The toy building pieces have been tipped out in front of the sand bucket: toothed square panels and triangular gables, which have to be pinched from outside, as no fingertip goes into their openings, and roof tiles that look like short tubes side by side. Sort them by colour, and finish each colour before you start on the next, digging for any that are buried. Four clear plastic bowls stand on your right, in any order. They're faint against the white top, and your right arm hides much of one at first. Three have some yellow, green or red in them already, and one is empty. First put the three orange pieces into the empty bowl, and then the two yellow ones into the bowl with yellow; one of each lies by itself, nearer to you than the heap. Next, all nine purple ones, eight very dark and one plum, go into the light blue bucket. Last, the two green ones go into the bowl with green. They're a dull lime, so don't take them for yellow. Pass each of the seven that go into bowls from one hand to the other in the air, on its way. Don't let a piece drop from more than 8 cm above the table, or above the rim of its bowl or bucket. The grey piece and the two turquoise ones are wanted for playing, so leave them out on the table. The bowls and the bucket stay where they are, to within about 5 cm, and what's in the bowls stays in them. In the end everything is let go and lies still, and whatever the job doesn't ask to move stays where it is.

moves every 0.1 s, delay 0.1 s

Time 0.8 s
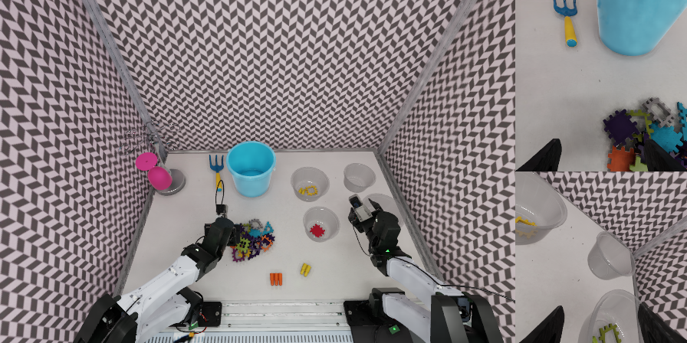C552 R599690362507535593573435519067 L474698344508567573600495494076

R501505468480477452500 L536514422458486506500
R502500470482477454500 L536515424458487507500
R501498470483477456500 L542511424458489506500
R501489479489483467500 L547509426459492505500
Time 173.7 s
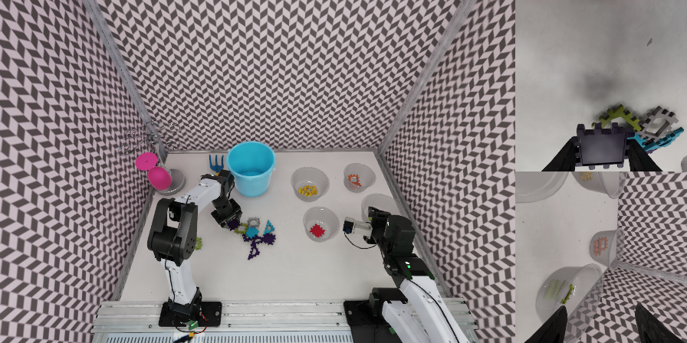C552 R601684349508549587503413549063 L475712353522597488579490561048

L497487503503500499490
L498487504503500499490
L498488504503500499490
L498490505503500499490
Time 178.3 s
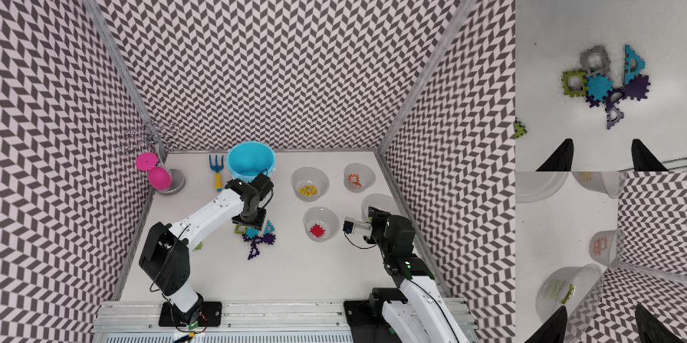C552 R601684349508549587503413549064 L494692340503599511596500471055

L502528448488497503500
L500512469493497501500
L499501484497496500500
L498495493499495499500
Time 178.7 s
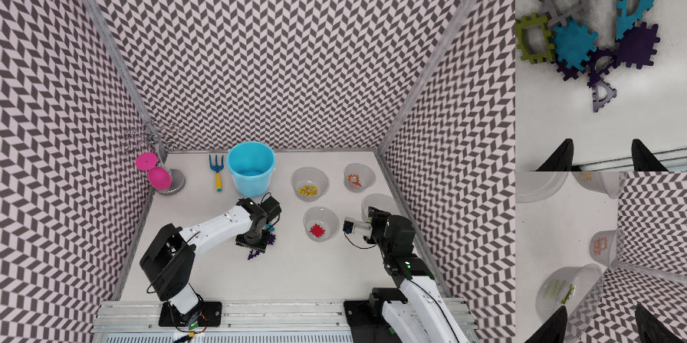C552 R601684349508549587503413549064 L495703326499600500596501471055

L497494495499496499500
L497494494499497499500
L496494494498497499500
L496495494498497500500
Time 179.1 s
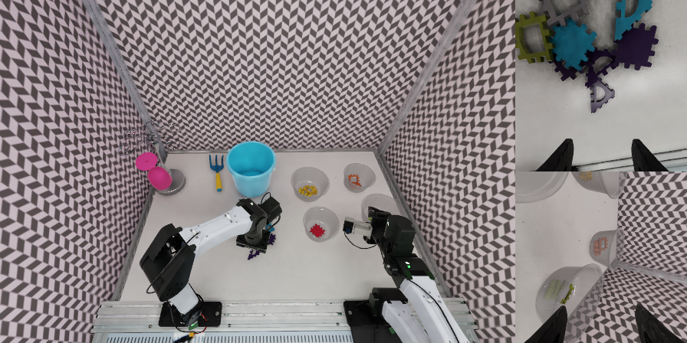C552 R601684349508549587503413549064 L496702326500600500596500472055

L495496494
L496499496
L497500497
hold
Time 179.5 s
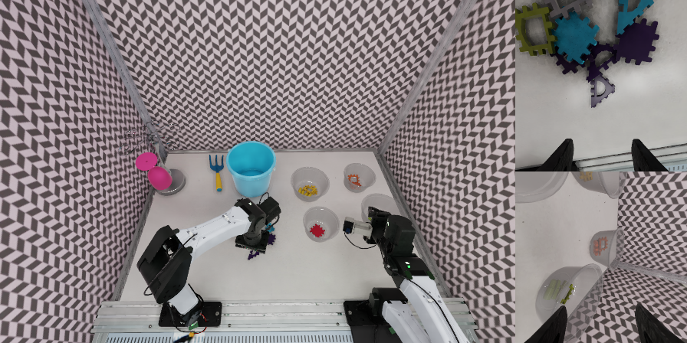C552 R601684349508549587503413549064 L495701324500600499597499474055

hold
hold
hold
L505504505497507501500
L510508510493512502500
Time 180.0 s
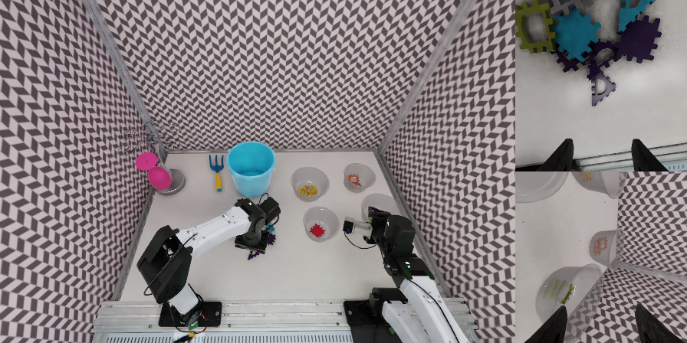C552 R601684349508549587503413549064 L495701324500600498597500475055

L521514522489517504511
L530519534486519505511
L534526541489516504510
L533530540491512502500
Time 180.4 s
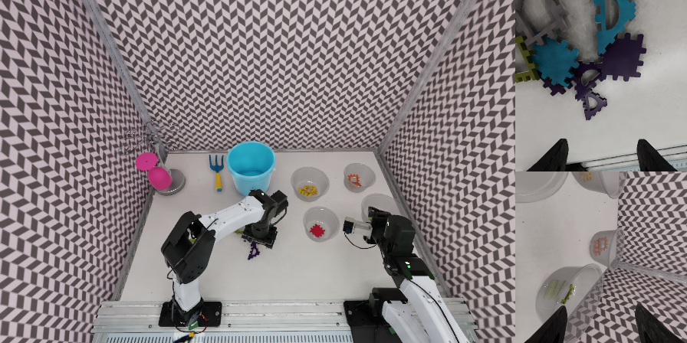C552 R601684349508549587503413549064 L502706331495599489593501463065

L525529531494508501500
L520527524496504501500
L510518514498503501500
L505511508
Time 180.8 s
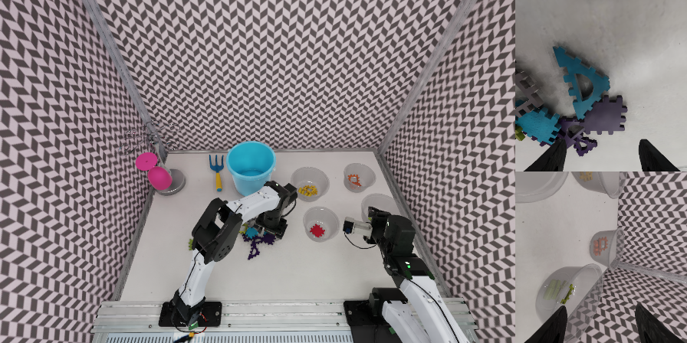C552 R601684349508549587503413549064 L510714341493599485590500457068

L502506504
L502505504
L503511505500502499500
L505517506
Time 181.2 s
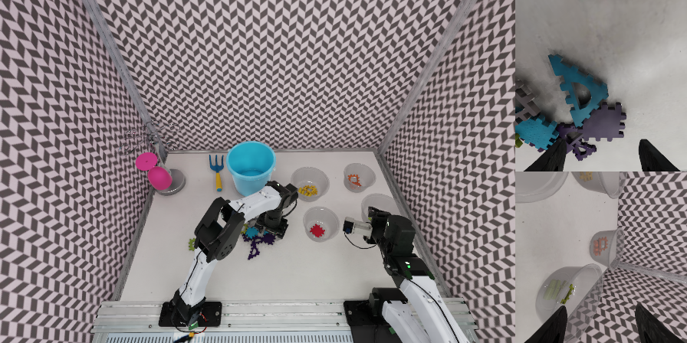C552 R601684349508549587503413549064 L511715342493599485590500457068

L502521503
L498524499498501501500
L497520498
L498515499
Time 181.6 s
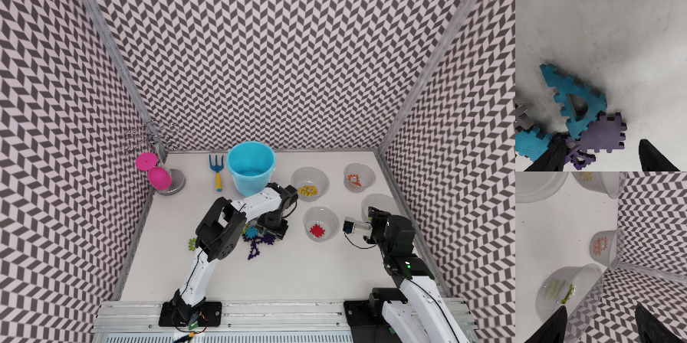C552 R601684349508549587503413549064 L511718342493599485590500456068

L499511500
L498510500
L498510499
L498510499
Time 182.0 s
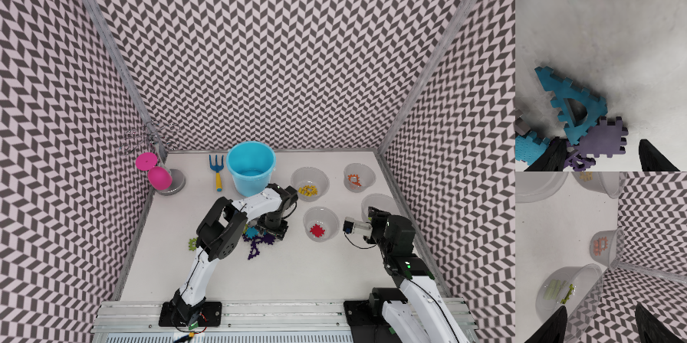C552 R601684349508549587503413549064 L511719342493599485590500456068

L498509499
L499506500
L500502500
L500500500
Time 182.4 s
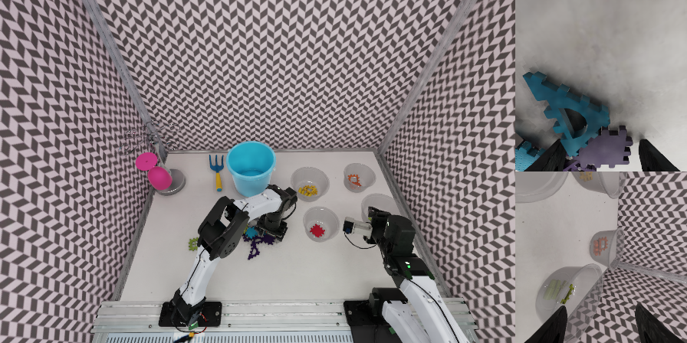C552 R601684349508549587503413549064 L511721342492598483590500456068

hold
hold
L500499500501500500464
L500499500501500500464
L500499500501500500479
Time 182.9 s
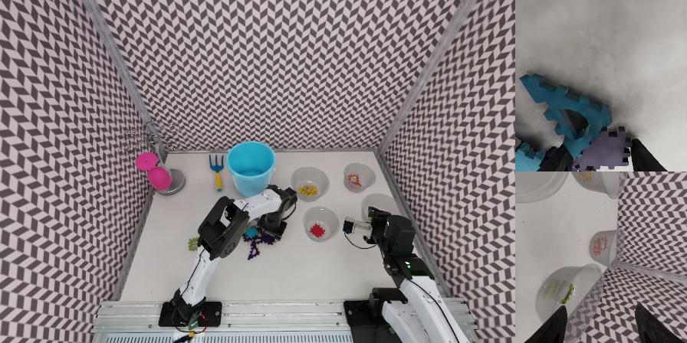C552 R601684349508549587503413549064 L511722342492598483590499456050

L500499500501500500485
L500499501501500500485
L500499500501500500485
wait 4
L497494495499500501490
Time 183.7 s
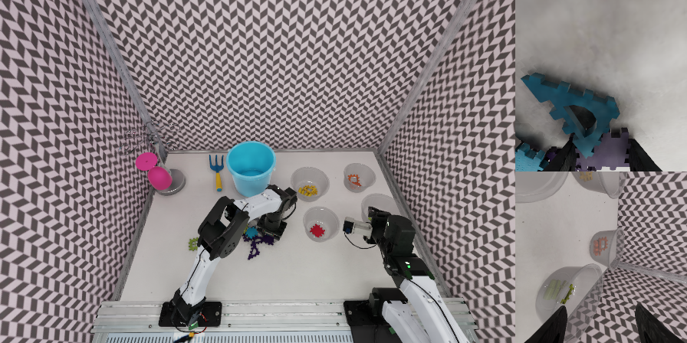C552 R601684349508549587503413549064 L511722342492598483590499456048

L495490490498499502490
L493477487498499502490
L492465485497500503490
L497459492500499500490
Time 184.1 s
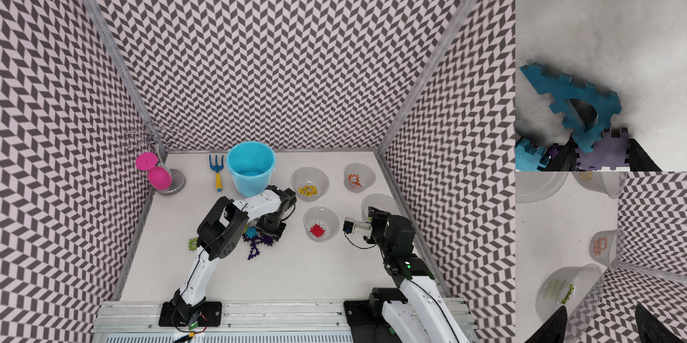C552 R601684349508549587503413549064 L509721340491598482590500456048

L504458498503499498490
L507467502503499497490
L507476501503499498490
L504483500
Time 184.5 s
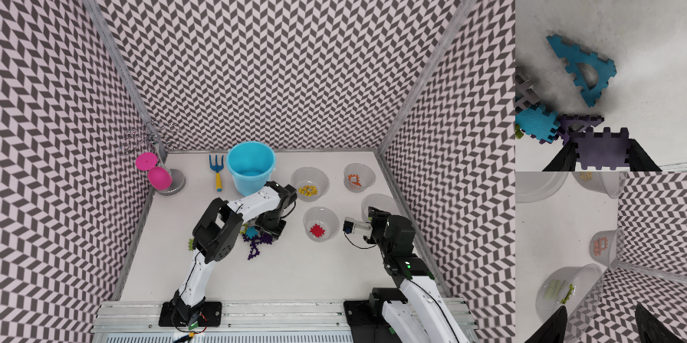C552 R601684349508549587503413549064 L509713339491598482590500455048

L503485499
L503485500
L503485500
L504486501
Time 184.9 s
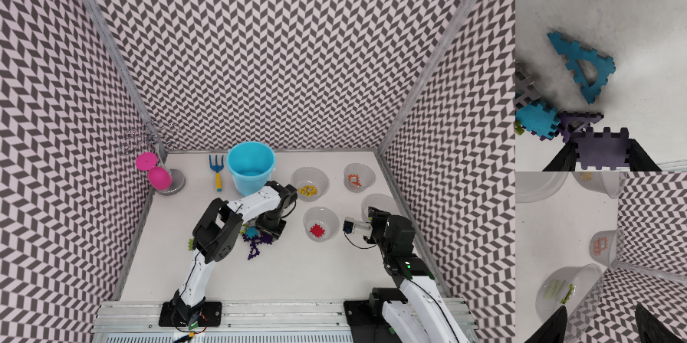C552 R601684349508549587503413549064 L509712339491598482590500456048

L503489501
L501495501
hold
L499502500
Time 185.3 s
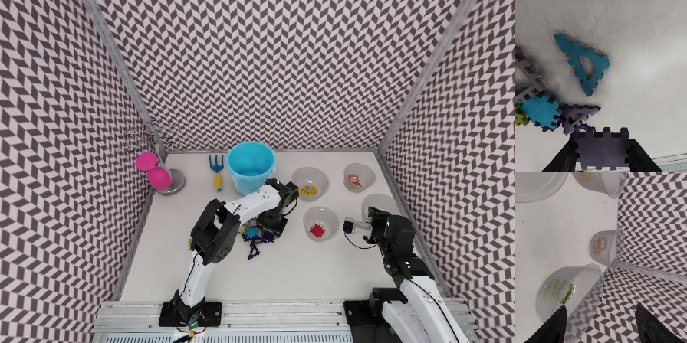C552 R601684349508549587503413549064 L510709339493598484590500456048

L499502500
L499502500
L499502500
L499502500
L499502500
hold
hold
L500502500
L500502500
L499502500
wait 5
L495487510505501499490
L489473519511501498490
L484449531518501494490
L480429542524500491490
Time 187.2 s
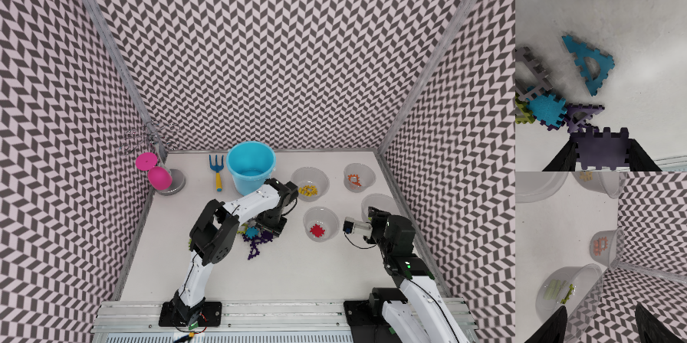C552 R601684349508549587503413549064 L509707341492599488590502456048

L478418548527500489490
L480415549528500488490
L482421552527502489490
L483427555526502489490
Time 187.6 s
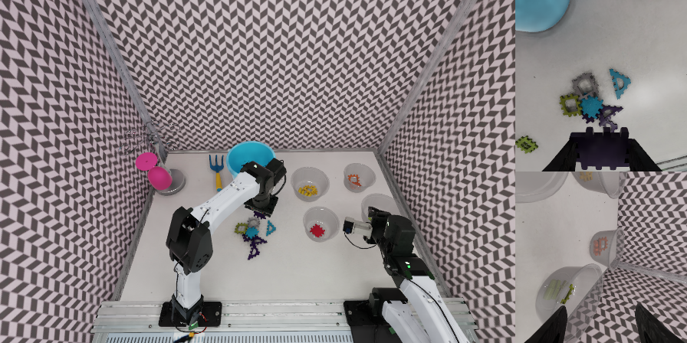C552 R601684349508549587503413549064 L502683355505599514591502459048

L483443566523503490490
L483456574520503491490
L485469585518503492490
L490483592515503493490
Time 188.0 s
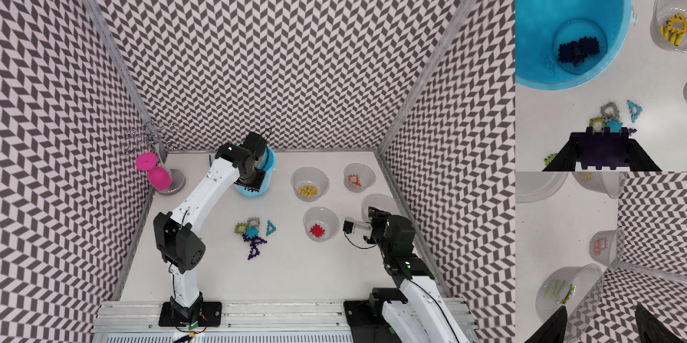C552 R601684349508549587503413549064 L494665374513592536593502462048

L497502592514503493490
L501512589515502493490
L507528567512502494490
L512537553510502494490
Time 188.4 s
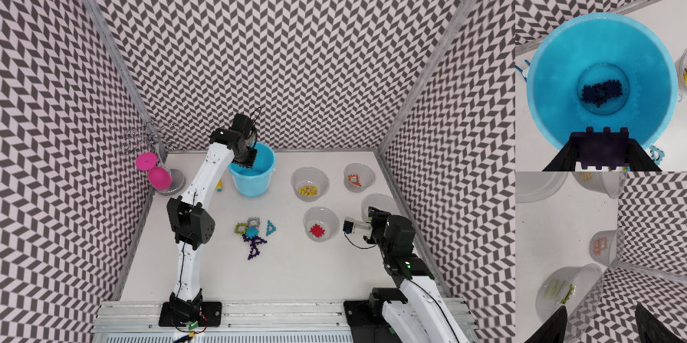C552 R601684349508549587503413549064 L489667400515587547594503466048

L513542531505503496490
L510545519500503498490
L508530515500503498490
L507516514502503498490
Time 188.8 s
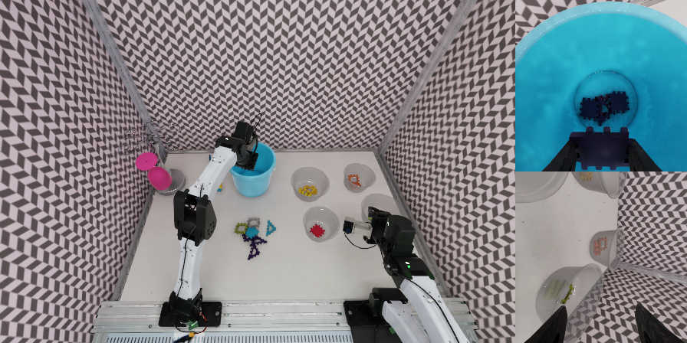C552 R601684349508549587503413549064 L490681406515587546594502466048

L506505513504502497490
L506501511504502497490
L505501509503502498514
L505498509503502497514
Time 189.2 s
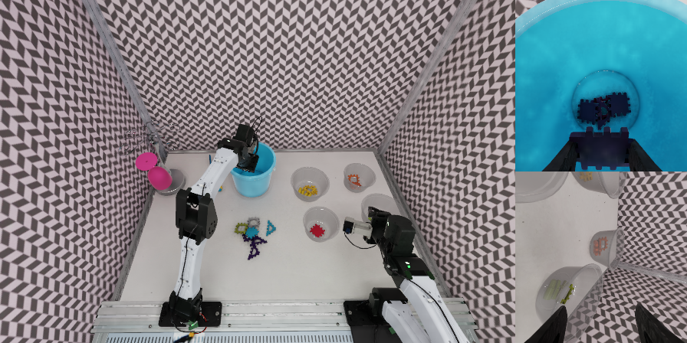C552 R601684349508549587503413549064 L490683407515587546594502465048

L499487496499502499508
L493476483495501501500
L491460465495499501495
L491449451496497500500
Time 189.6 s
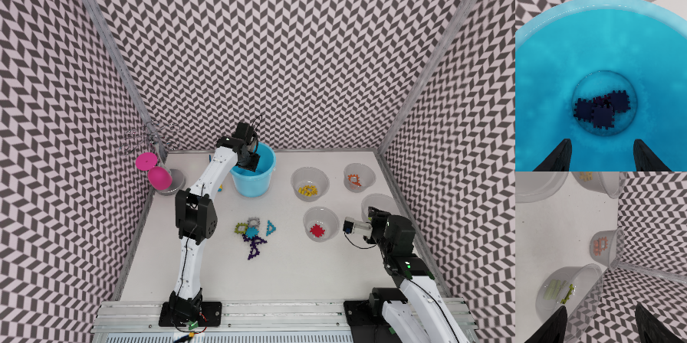C552 R601684349508549587503413549064 L490680406516588545593501464057

L494461430495496500500
L496470417495495500500
L501489408491495501500
L502502410489494502500
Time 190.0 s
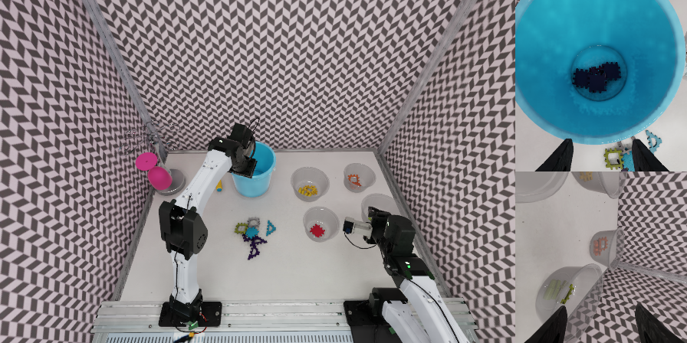C552 R601684349508549587503413549064 L488671386515591540594500466055

L502520417487492503500
L502533421485492504500
L504541426484491504500
L506545429483491504500
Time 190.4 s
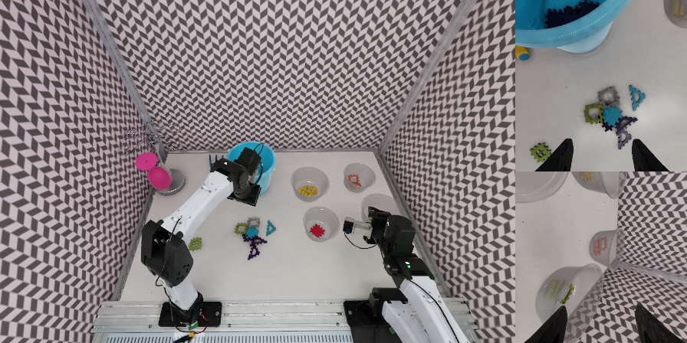C552 R601684349508549587503413549064 L491678358511596525595498467055

L506546431484491504500
L507546431484492504500
L505538440487495504500
L502531450489498504500
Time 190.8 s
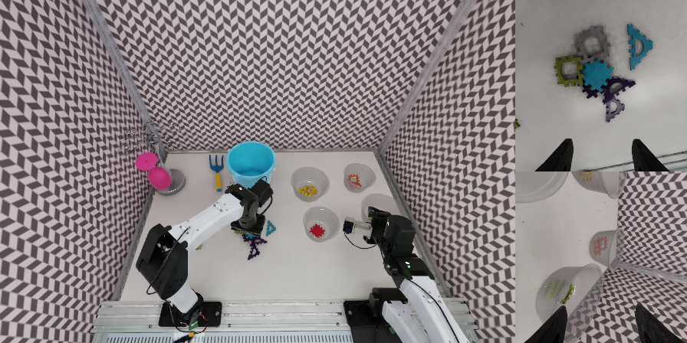C552 R601684349508549587503413549064 L493696335502600506596499471055

L501515471494498502500
L500504485497498500500
L500496495
L499496496
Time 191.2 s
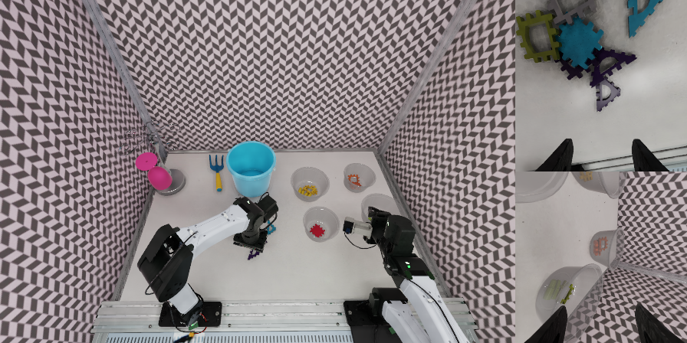C552 R601684349508549587503413549064 L494702326500600499596500470055

L498496495
L498496495
L497496495
L497497495
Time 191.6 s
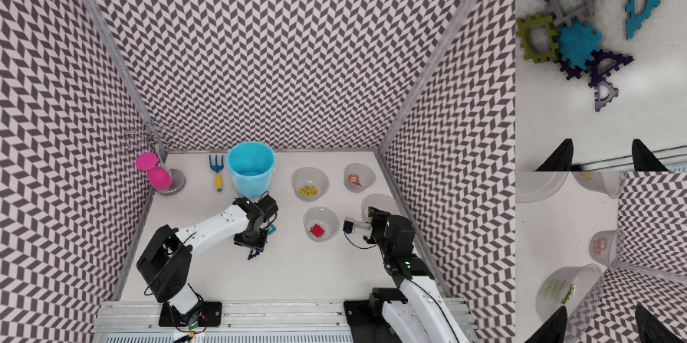C552 R601684349508549587503413549064 L494702326501600500596499472055

L497499496
L497501496
L498501498
hold
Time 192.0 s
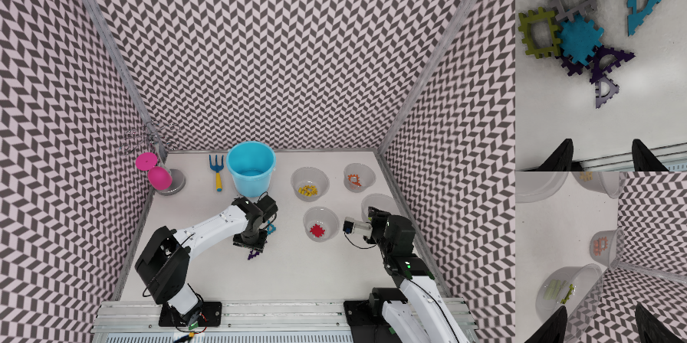C552 R601684349508549587503413549064 L493701325501600499596499472055

hold
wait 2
L511515510503500497500
L521529519506500494500
L516544515503500498500
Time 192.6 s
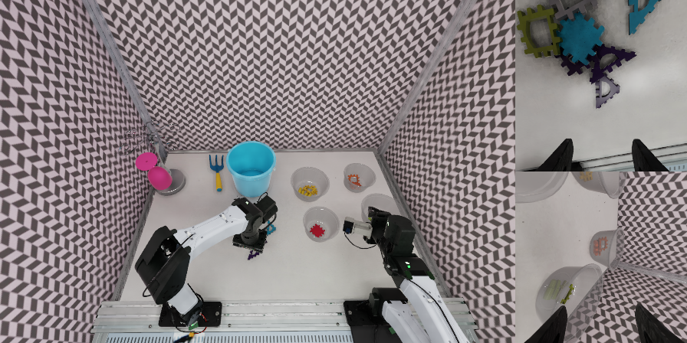C552 R601684349508549587503413549064 L494702326501600500596499472055

L508552507499500502500
L504538504
L504520505
L507507507
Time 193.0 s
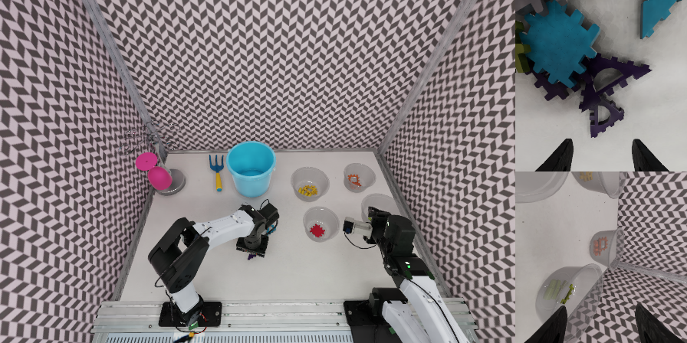C552 R601684349508549587503413549064 L495715326499600497596500472055

L506504506
L506510507502499498500
L507515508503499498500
L503520505501499499500
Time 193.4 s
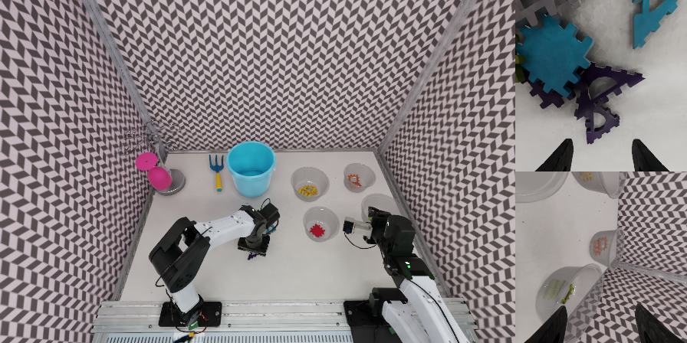C552 R601684349508549587503413549064 L496716327501600500596499472055

L498523500499500502500
L498517500
L499511501
L500506502
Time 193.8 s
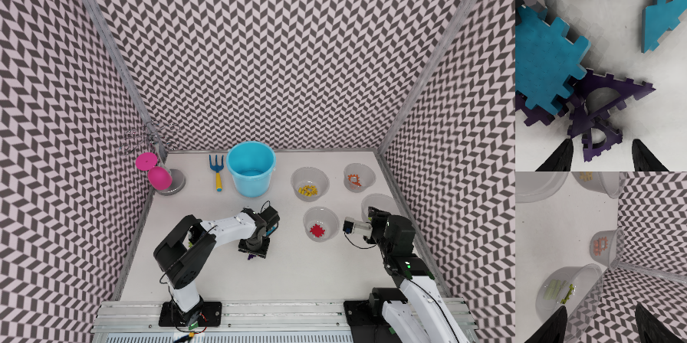C552 R601684349508549587503413549064 L496721327501600499596499472055

L500505502
L499505502
L499505501
L499503501
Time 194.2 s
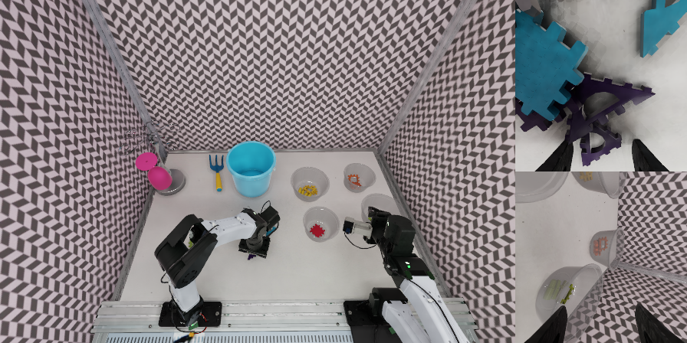C552 R601684349508549587503413549064 L497721327501600499596499472055

L499501501
hold
hold
L499500501500500500462
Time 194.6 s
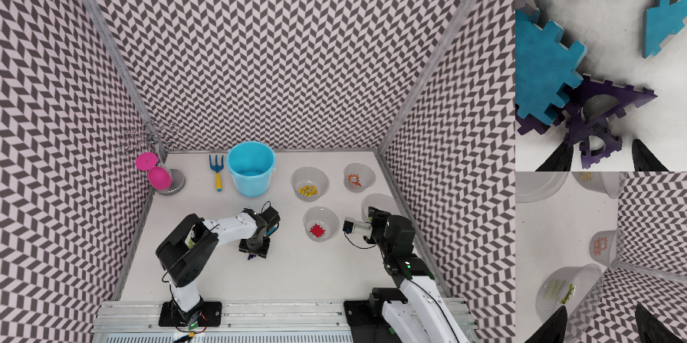C552 R601684349508549587503413549064 L497722327501600499596499472055

L499500500500500500462
L500500500500500500478
L500500499500500500481
L499500500500500500480
